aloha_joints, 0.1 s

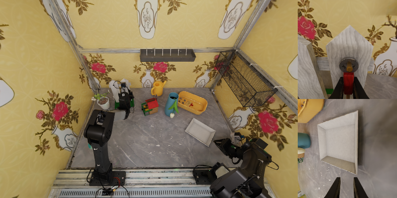R joints -56 53 30 -58 -41 -6, 169 -364 88, 60 26 -75, -52 -59 -62, 20. L joints -13 116 64 50 -21 -1, 565 242 190, 99 15 -4, 15 -99 0, 13. Camera -59 61 802, 64 0 -77, -1 -100 -1
[-0.219, 2.027, 1.117, 0.872, -0.373, -0.009, 0.15, -0.982, 0.928, 0.527, -1.014, -0.709, -0.108, 0.22]

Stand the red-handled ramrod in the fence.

[-0.219, 2.027, 1.117, 0.872, -0.373, -0.009, 0.31, -0.982, 0.928, 0.527, -1.014, -0.709, -0.108, 0.23]
